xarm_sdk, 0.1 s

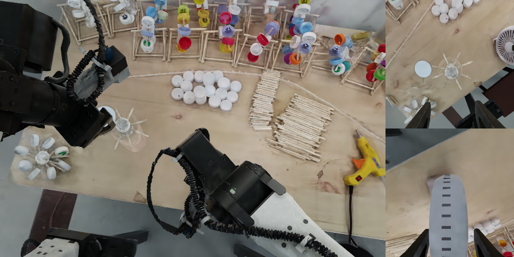R 198 -21 102, 25 11 -96, 36 91 20, 56. L 255 193 240, 26 -20 -94, -61 -79 0, 53. Camera 105 4 700, 31 4 -95, 14 -99 0
right.set_servo_cartesian([198.5, -21.3, 102.3, 168.1, 11.0, 156.2])
right.set_gripper_position(502)
left.set_servo_cartesian([254.5, 192.6, 240.3, 179.7, -19.3, -37.4])
left.set_gripper_position(482)

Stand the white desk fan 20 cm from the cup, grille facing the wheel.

right.set_servo_cartesian([190.6, -30.0, 104.5, 170.3, 10.3, 156.5])
right.set_gripper_position(506)
left.set_gripper_position(487)
